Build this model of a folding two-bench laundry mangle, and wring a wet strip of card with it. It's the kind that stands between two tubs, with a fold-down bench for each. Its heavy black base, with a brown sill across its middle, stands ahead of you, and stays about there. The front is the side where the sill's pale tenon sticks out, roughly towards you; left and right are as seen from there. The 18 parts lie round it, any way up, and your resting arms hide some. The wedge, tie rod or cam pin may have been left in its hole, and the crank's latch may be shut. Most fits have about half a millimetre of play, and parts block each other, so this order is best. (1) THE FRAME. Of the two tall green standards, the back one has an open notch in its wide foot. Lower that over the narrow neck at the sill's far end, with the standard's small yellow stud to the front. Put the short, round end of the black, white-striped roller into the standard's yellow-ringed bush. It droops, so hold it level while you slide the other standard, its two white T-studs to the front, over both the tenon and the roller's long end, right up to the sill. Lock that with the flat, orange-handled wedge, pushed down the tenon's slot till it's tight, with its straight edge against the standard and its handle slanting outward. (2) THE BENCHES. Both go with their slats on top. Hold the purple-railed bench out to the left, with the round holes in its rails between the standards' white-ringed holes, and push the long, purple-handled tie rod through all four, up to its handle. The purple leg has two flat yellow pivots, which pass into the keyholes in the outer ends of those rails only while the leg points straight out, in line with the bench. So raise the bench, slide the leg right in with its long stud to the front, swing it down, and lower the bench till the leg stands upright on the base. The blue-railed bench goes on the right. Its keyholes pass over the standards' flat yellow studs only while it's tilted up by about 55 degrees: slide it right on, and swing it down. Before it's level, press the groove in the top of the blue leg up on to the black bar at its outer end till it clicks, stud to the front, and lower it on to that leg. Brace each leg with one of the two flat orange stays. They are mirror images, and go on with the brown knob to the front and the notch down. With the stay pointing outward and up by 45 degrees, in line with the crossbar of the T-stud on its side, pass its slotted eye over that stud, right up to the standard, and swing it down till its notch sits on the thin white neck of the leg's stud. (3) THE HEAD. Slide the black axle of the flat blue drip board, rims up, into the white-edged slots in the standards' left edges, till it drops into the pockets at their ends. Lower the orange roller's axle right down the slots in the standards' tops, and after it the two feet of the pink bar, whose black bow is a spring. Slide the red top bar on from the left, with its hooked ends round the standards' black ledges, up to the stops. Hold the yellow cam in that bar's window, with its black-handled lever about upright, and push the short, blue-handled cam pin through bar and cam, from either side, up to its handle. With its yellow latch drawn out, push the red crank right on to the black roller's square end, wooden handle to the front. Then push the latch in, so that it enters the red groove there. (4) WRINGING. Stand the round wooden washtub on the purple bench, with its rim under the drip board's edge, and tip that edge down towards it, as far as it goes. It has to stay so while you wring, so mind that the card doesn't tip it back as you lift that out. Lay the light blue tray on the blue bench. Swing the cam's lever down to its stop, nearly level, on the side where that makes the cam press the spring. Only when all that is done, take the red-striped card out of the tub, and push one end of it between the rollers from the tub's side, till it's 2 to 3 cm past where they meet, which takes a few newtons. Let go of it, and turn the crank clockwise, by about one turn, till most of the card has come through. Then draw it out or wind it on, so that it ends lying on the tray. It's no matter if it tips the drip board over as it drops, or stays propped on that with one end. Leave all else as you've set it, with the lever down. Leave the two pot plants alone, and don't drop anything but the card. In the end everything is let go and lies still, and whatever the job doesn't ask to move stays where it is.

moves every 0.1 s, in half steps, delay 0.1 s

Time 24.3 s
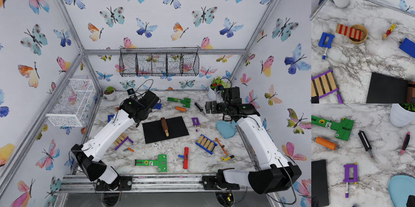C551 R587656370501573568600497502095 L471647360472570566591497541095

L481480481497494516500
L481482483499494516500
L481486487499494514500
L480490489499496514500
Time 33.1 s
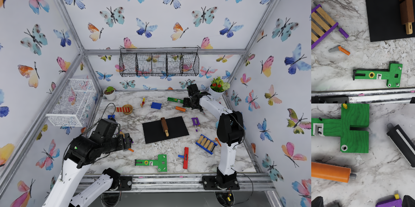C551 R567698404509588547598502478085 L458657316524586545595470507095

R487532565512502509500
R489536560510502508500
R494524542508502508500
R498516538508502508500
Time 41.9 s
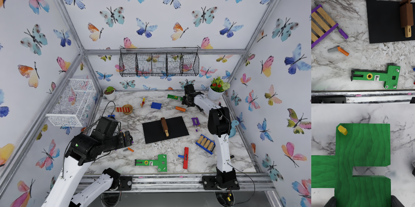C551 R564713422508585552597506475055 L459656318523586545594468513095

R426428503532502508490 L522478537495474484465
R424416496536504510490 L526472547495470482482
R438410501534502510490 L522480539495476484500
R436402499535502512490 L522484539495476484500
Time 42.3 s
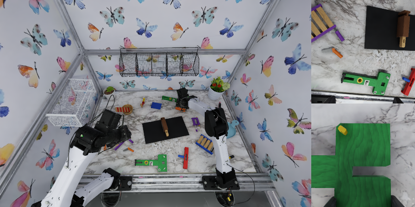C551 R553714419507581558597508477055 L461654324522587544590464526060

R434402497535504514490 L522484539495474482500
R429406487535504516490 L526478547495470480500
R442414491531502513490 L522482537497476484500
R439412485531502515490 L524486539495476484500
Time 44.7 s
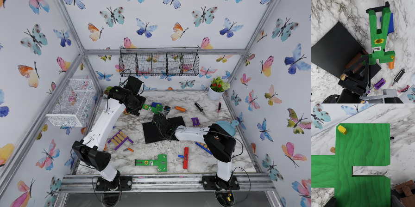C551 R503694378478546586588548497055 L478653365519589542538454580060

R489432479515504523490 L515512519496492492500
R493436482513504521490 L513516513498496494500
R495440478513502519490 L514520511498496494500
R493440478513500519490 L514526509496498496500
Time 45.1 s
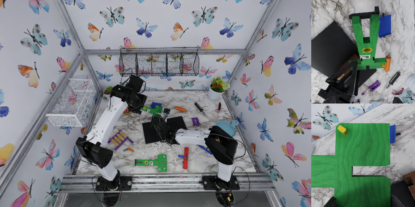C551 R501692373475542587585553498055 L479653368519588543533453582060

R493440482513500519490 L512532507494498496500
R493442486511502517490 L514532505494500498500
R493442486511502517490 L514532505494500498500
R495442484511502517490 L514532505494500498500
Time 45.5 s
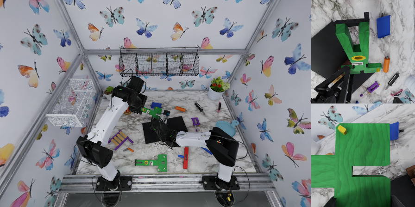C551 R500691370473540588583555500055 L480656370519588543533453582060

R497444488511502515490 L514528503494500498500
R498446494509502514490 L512524501494500498500
R500446498509502512490 L510520498494500498500
R502448500509502512490 L510520496494500498500
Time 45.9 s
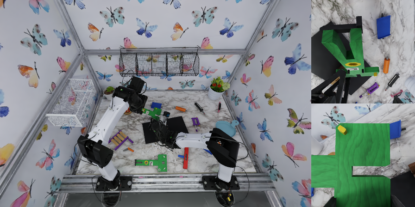C551 R499690368472539588582557501055 L480657371519588543532452582060

R502448500509502512490 L510520496492500498500
R502450500509502512490 L510520494492500498500
R500454500508502510490 L508516496494500498500
R498470500506500506490 L504512496
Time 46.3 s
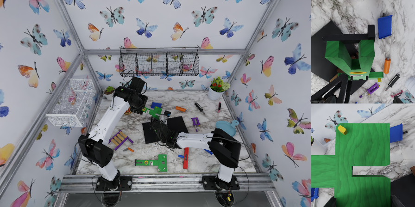C551 R499686369472536589580560501055 L481658371520589542532454583060

R498492498 L504504498
R498504500
R498506500
R498508500
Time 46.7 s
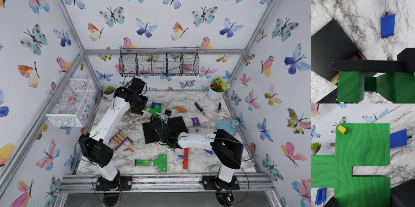C551 R499683369471533590578562502055 L481660370520589541531455584060

R500508500
R500508500
R500508500
R498506500
R498506500
R498506500
R500508500
R500506500
R498506500
R500506500
R498506500
R498506500
R500506500
R500506500
R498506500 L504506508502500504500
R498506500 L507512514504500506500
R500504500 L507514514504500506500
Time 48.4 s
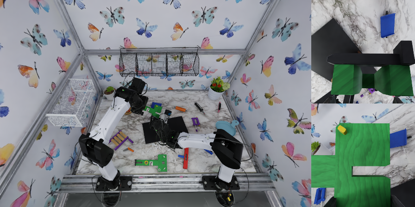C551 R499683369471533590579561503055 L482660370520589541532455583060

L503516516504498504500
L497518514
L495524514
L495528512
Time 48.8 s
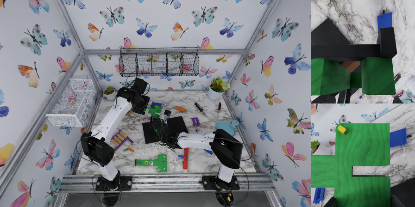C551 R499684369471533590579561503055 L483661372520588542533453582060

L496524510
L496524510
L496524510
L496522508
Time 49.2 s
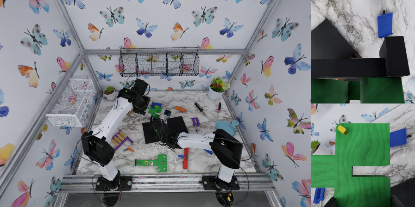C551 R499684369471533590579561503055 L484663373520588543532453582060

L494520506
L494516504498496504460
L492514502498496504460
L492514502498496504460
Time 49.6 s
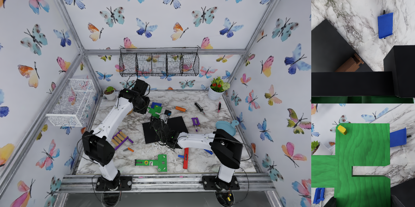C551 R499684369471533590579561503055 L484664373520588542532453582036

R498498496 L494510508502496504469
L494508508502498504469
R498496498 L494508508502498504469
R498494498 L494504508
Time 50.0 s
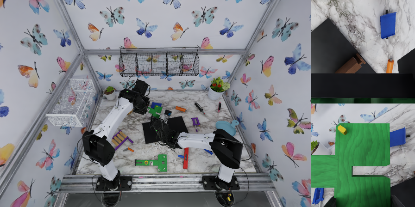C551 R499684369471534590579561502055 L484665373520589541532454583031

R498494498 L494504506
R498494498 L494502506
R496494498 L494502506
R496492500 L496500506
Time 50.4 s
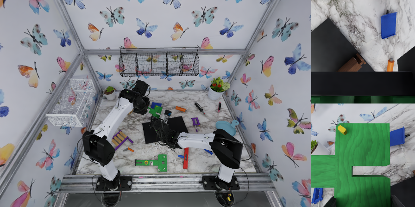C551 R499685369471534589579561502055 L484666373520589541532454583031

R496492500 L496500506
R496492500 L494500506
R496492500 L494500506
R498492500 L496500504
R496492500 L496500504
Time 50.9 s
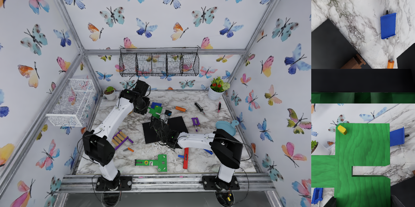C551 R499685369472534590579561502055 L484665373519589541532454583031

R496492500 L496500504
R496494500 L496500504
R496494500 L496500504
R498496498500500500514 L496500504
R500500498500500500514 L496500504
R500500498500500500513 L496500504
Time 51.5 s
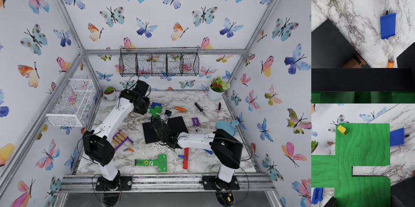C551 R499684368471534589579561503061 L483666374517589543533454582031

R510504504 L509496488496502492490
R522504497496506500500 L517488479495504488490
R529502483496508500500 L517488479495504486490
R531504481494508500500 L517488479495504486490
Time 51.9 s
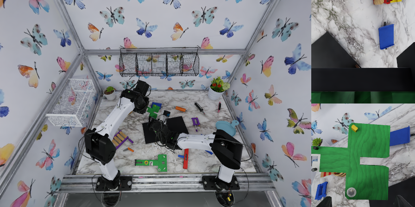C551 R497682366469532589579561506067 L482667376512589544534454582031

R535514480492510498500 L515488481495504488490
R539530484490510494500 L511488482496502490490
R541538484490510492500 L505488488498500494490
R539538486490510492500 L502492494
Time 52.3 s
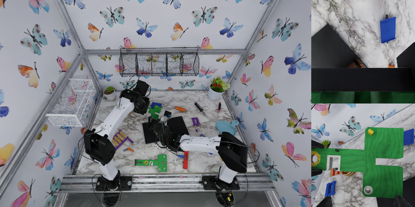C551 R497678362467530590577563507067 L483667374517589542533454583031

R537534488490510494500
R535532490490510496500
R537532490490510494500
R536534492490510494500
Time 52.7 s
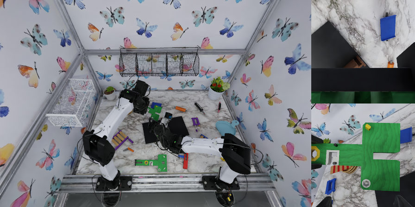C551 R498677360467530589578563507067 L484666374518589542532454583031

R534538496492510494500
R534540502492510494500
R532542504492510494500
R530538507492510494500
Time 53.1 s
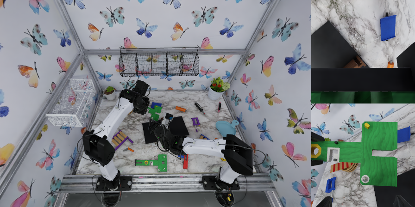C551 R499676358467531589578562507067 L484666374518589542532454583031

R528536507492510496500
R528536507492508496500
R526532505492508496500
R518524503494506496500
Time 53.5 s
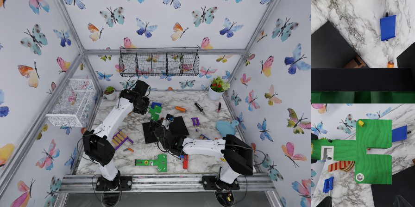C551 R500679357469532589578562505067 L484666374518589542532454583031

R512512507
R508506506
R504504504
hold
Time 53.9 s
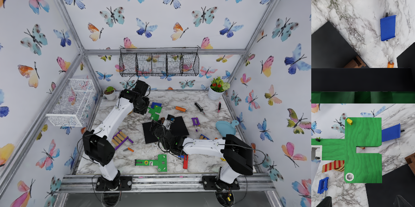C551 R502681358471534589579561502067 L484666374518589542532454583031

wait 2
R500508500496492492500
R500516500493486486500
R500520500489478479500
R496520498487472477500
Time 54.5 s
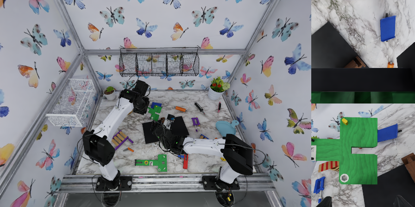C551 R503682359472537588581558502067 L483666374518589542532454583031

R502514500483464475500
R510506504481458473500
R518500503477452473500
R518496497477446473500
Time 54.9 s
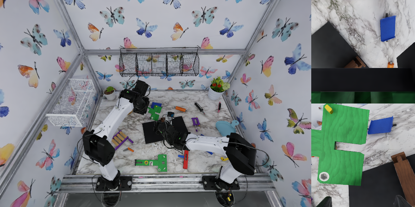C551 R507686360469547582587549506067 L483666374518589542532454583031

R515490485475440477500 L504502508506508510490
R513486477475436481500 L505504514511516523490
R518480467475434487500 L515510521514526533490
R520476459474432491500 L527516523516532537490
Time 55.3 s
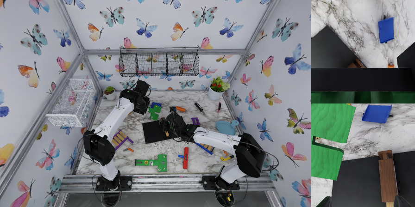C551 R516687362460563566591537519067 L484666375515589544538454580031

R516470455478430499500 L531516523516534539490
R510464452482428505500 L531516525518532541490
R498470466485428513500 L531512525520532543490
R485474479489428522500 L531510525520532543490
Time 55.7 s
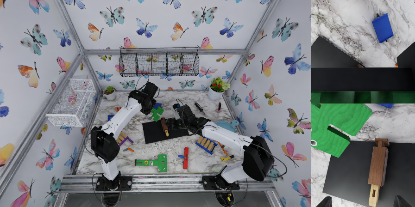C551 R523686360448572546585537537067 L490668377507587548559457569031

R474494501493430530500 L531508523520532543490
R467518516492430534500 L531506523520532545490
R471538527494432538500 L533506520520530545490
R474534535498436546500 L535506520518530547490
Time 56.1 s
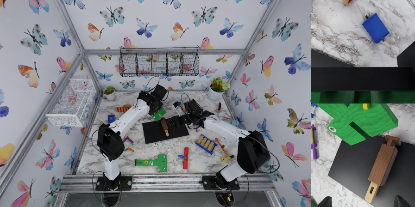C551 R525689363433569525570548553067 L497670380500583555577465553031

R484522539506444550500 L533506516518530545490
R494514542509452555500 L531504515518528545490
R491498528512462547500 L518502511514520537490
R501498526512468547500 L522502511514518535490
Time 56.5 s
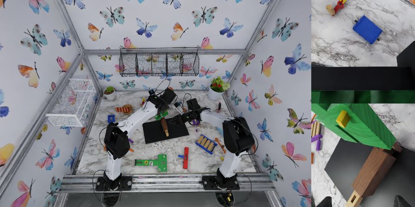C551 R528700371419558508550561561067 L504672381494579562590478537031

R505498526512472547500 L524504509514518533490
R507498526510476543500 L522504507513516531490
R513504521508480540500 L526506503511516529490
R509496514508482538500 L526504503511514525490
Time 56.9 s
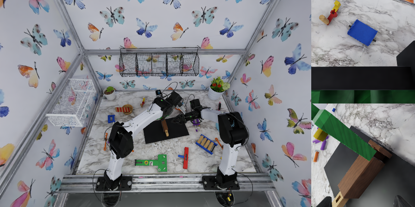C551 R531705376411546503536567565067 L510673381490574566596488527031

R505492512510482537500 L524502505511512523490
R500488508509486530500 L514502505509508516490
R494482502507488524500 L504508506507504512490
R490478498505488518500 L496514506506500510490
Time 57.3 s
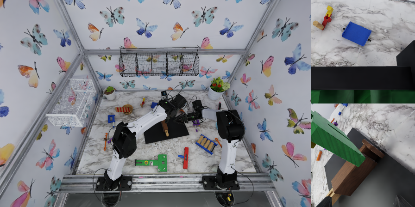C551 R534708378407537501528568567067 L514673381490571569598495520031

R488480497505490516500 L494522504504498510490
R490482498503492514500 L492530502501498512490
R490486496499492514500 L492536500501500512490
R492488498499492512500 L492540498499500512490
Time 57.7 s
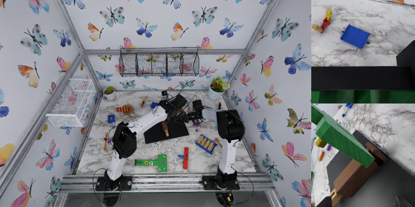C551 R534706378406534500524568570067 L515673382490570571598495520031

R494492498500494510500 L492536498499500512490
R496494496498496506500 L492524498502500510490
R498496494 L492520500502498508490
L492520498500498508490
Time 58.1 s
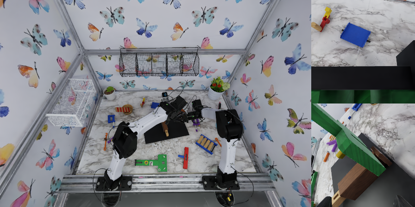C551 R533705378404529497519568571067 L515676381489570571598496519031

L492514498500498508490
L492514498500498508490
L492514498500498508490
L492516498500498508490
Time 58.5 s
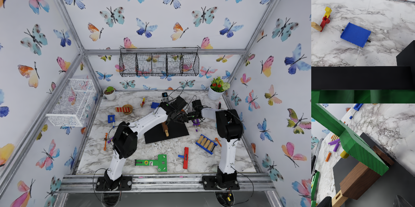C551 R533705378404529497519569570067 L515676381489570571598496519031

L492514498500500508490
L494510498
L498504500
hold
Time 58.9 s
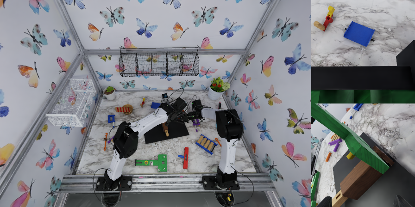C551 R533705378404529497519569570067 L514678381486569571598500520031

hold
hold
L500506500
L500510500
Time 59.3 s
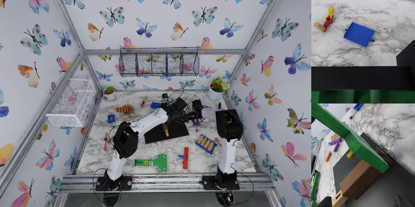C551 R533705378404529497519569570067 L514678381486569571598500519031

L500516500
L502514500
L504508500
L502504500
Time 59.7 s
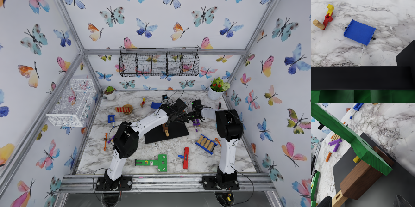C551 R533705378404529497519569570067 L514681381486569571598501519031

hold
hold
hold
hold
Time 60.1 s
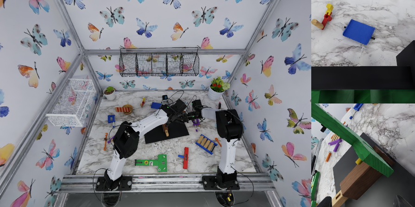C551 R533705378404529497519569570067 L514682381486569571598500519031

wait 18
L500502498498500500490
L500508496496500502490
L498514494494502502490
L498520492492502504490
L496524492492502504490
L498528490490502504490
L496532490490502506490
L497536488488504505490
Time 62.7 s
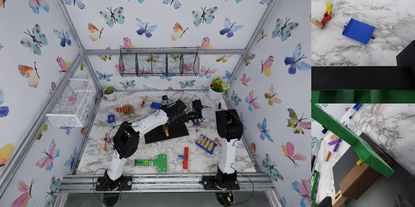C551 R533705378404529497519569570067 L514682381486569571598500519031

L497540486488504505490
L497542486488504505490
L499540486488504505490
L499540486488504505490
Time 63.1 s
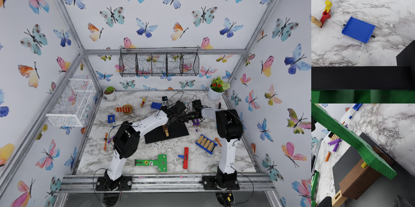C551 R533705378404529497519569570067 L514685381486569571598500519031

L497540488488504505490
L497544486488502505490
L497546486488502505490
L497546486488502505490
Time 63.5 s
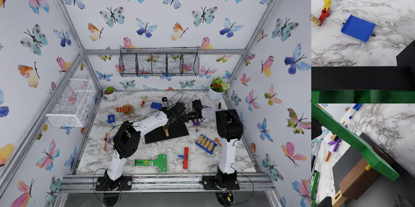C551 R533705378404529497519569570067 L514686381486569571598500519031

L495548488486502507490
L497548488486502507490
L497550488486504507490
L497550486486504507490
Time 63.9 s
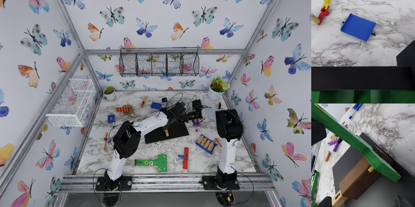C551 R533705378404529497519569570067 L514688381486569571598500519031

L497546486486504507490
L499536488488502505490
L498528492490502506490
L498524494492502506490
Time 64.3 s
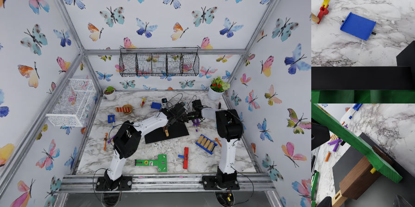C551 R533705378404529497519569570067 L514689381486569571598499519031

L500518496494502504490
L502512498496502502490
L502512498
L502512498
L502512498
L502512498
L502512498
L502512498
L502512498
L502512498
L502512498
L502510498
L502508496
L500506496
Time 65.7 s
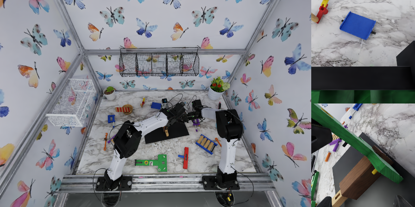C551 R533705378404529497519569570067 L514689381486569571598500519031

L500506498
L500506498
L500506496
L502506496
L500506498
L500504498
L502504498
L502504498
hold
L500500500500500500514
L500498500500500500513
L500498500500500500512
L498488504
R511514517497508486500 L492468490506496502500
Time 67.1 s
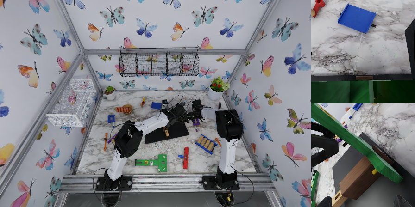C551 R533705378404529497519569570067 L514692380487572568598502518043

R524526533493514472500 L487456471504494504500
R539526556494520460500 L496444458500508504500
R553526569494524454500 L506432450498522502500
R546526548492520464500 L506430462500522498500
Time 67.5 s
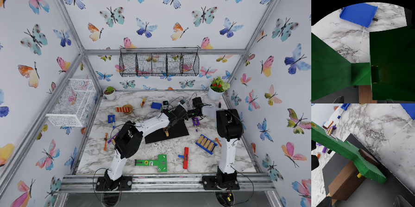C551 R535705385408540503531565570067 L514692376486574565599506515043

R552526543492518462489 L490438461498528500500
R558528541488520457489 L476456455494534506500
R550524534490516465494 L476470461496530508500
R563518533492516462500 L480470461496534506517
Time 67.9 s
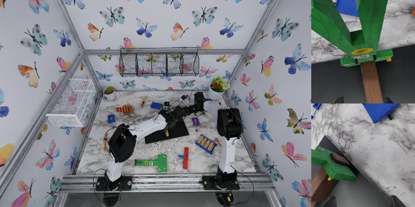C551 R542706394417555512548557566058 L514688369494578562600508500043

R571518531492518460500 L482470459494538504517
R559518525492514466500 L484470467498532502509
R569518525494514462500 L486466465498534500500
R577520524492514458500 L484470459498538500500
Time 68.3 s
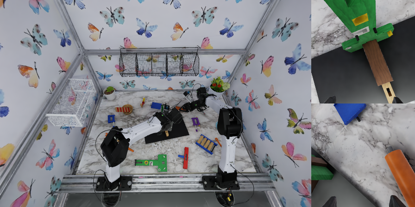C551 R551705401429568519562548562058 L511689362500583555598512482059

R565520517492512464500 L484474465500532500500
R575520516492514462500 L484474463500536498500
R584524512490514457500 L486476461500540496500
R572522509492512464500 L486478467502534496500
